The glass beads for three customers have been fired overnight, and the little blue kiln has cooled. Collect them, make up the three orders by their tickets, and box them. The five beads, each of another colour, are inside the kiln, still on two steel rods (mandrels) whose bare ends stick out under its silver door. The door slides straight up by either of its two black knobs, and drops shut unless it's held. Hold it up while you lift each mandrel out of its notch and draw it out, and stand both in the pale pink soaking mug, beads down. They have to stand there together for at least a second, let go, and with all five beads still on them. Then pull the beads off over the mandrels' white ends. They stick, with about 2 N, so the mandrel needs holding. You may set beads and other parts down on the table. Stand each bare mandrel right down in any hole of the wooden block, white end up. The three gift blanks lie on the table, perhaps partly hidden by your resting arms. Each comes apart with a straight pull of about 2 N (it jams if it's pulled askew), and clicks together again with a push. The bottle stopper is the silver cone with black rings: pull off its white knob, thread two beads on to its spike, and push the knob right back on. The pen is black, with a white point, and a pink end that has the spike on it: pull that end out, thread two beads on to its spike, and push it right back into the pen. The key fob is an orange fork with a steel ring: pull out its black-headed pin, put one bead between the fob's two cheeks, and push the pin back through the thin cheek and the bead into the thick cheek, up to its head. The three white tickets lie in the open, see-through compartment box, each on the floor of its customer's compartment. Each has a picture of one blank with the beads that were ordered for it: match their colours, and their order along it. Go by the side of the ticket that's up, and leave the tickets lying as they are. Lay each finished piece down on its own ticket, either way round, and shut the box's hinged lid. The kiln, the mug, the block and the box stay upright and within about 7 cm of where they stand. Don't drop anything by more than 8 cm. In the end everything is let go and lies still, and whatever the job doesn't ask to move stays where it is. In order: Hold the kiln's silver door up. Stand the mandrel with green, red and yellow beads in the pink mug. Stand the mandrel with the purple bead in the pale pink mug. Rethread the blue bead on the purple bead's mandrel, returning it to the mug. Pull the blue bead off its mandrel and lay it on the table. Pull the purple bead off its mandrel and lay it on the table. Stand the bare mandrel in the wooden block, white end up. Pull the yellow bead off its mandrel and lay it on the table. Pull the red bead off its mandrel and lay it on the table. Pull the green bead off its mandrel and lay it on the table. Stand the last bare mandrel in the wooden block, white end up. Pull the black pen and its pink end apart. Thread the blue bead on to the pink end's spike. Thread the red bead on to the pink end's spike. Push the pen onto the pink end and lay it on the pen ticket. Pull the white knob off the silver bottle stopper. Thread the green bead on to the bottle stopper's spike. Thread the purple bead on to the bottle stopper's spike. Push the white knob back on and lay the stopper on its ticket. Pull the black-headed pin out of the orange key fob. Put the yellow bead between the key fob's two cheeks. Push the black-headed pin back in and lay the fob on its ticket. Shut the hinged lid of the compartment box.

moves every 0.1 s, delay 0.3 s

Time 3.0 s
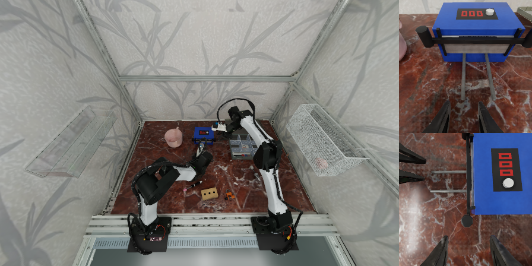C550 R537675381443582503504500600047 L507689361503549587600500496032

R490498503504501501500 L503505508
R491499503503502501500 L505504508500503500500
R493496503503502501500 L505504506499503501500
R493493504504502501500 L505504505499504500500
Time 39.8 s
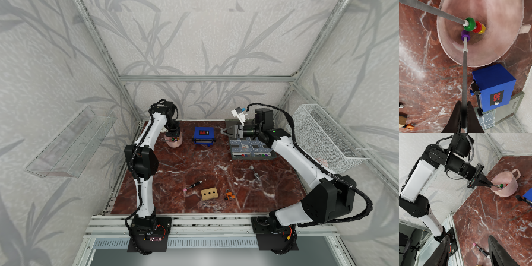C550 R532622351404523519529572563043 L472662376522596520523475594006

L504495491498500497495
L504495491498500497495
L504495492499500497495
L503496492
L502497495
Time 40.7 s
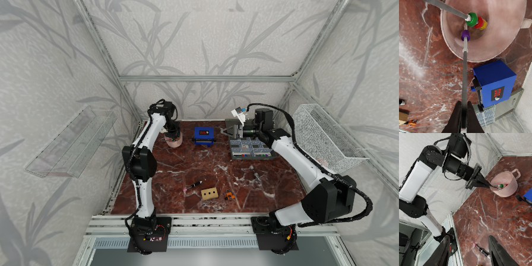C550 R532621351404523519529572563043 L473661375525595520523475594005

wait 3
L500500501500500500514
L500500501500500500512
L500500501500500500526
L500500501500500500516
L500500501500500500526
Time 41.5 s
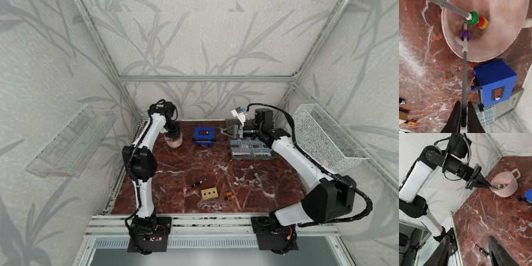C550 R532621351404523519529571563043 L473661374525595519523475594017

L500500501500500500517
L500500501500500500509
hold
hold
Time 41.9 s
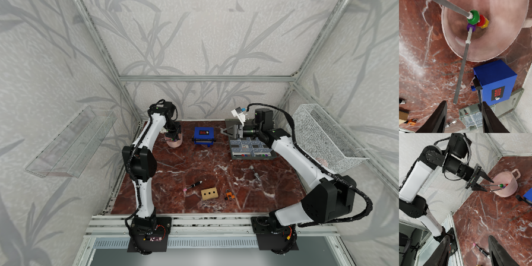C550 R532621351404523519529571563043 L473661374525595519523475594049

hold
hold
hold
hold
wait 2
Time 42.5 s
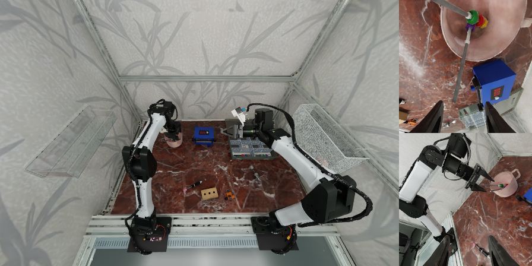C550 R532621351404523519529571563043 L473660375525595520523474594049

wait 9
R499509499501504497500 L501509500506500506500
R497519498502508494500 L502515499512499512500
R495543497504518486493 L503520498518499517500
R491562494506526479493 L506509504525499520500
R491573500509532473495 L504492513525499514500
R494575511512537470500 L499484518520498509500
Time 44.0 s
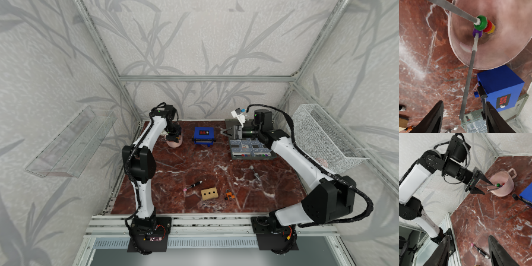C550 R531630349408531525540569560039 L473671370515597521526476593049

R499575528513541469500 L496483517515498505500
R504574538514543470500 L494487510510498503500
R506573550514543471500 L495489505507498502500
R510573555513542472500 L496489502506499502500
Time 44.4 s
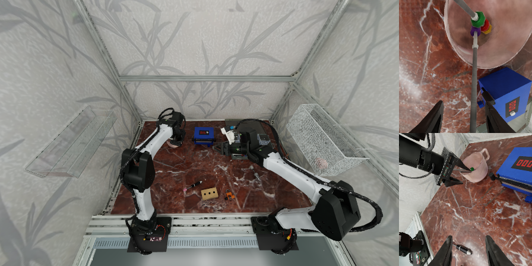C550 R523656345431555548572546551036 L475671373508594534529465589049

R511563558514539474500 L497490501505499502460
R508547563516536478500 L498493501503499501460
R505524558516528486500 L500498500501500501470
R506513549514522492500 L501502500500500500491
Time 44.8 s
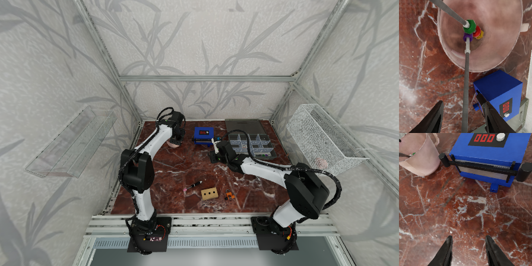C550 R522686357471569566595514527036 L474668374506592539529461587020

R508506536511515496500 L501498500496501497495
R507504531509511499500 L501493501492501493495
R506502520506508500500 L501488502489501490495
R507499514505506501500 L501488503486501488495
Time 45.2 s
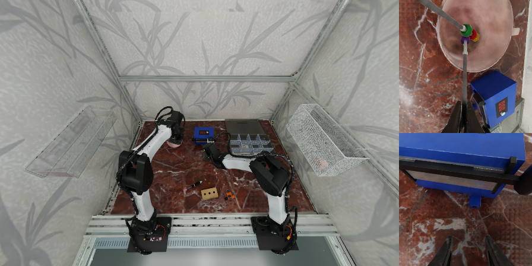C550 R521694370490565575599501512036 L473667374506592540528460587005

R507496509504505501500 L502493498484502488495
R505495507504505501500 L505495494483502488495
R505496506504504500500 L508491490486503491495
R505496506504504500500 L509487488489503494495
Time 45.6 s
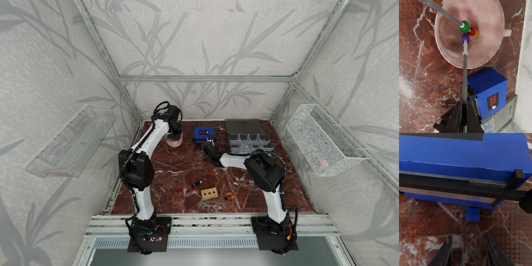C550 R521695373492564577599501510036 L472661377513593534524464590006

R505497505504504501500 L509482486494503498495
R504499504502503500500 L509480485497502501495
R503501502 L509481486501502505495
R502503500 L509479487505501509495
